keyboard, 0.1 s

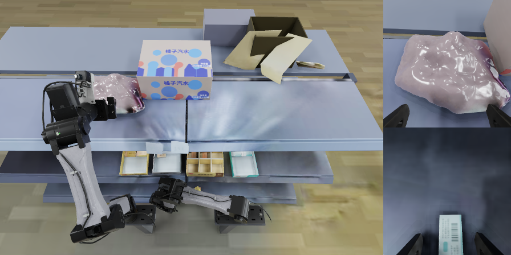R -144 1326 379, -15 72 68, 98 0 22, 61. L -298 552 448, -1 56 83, 100 -2 2, 92. Camera 971, 1 84 54, 100 -1 0

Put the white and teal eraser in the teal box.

R> x3
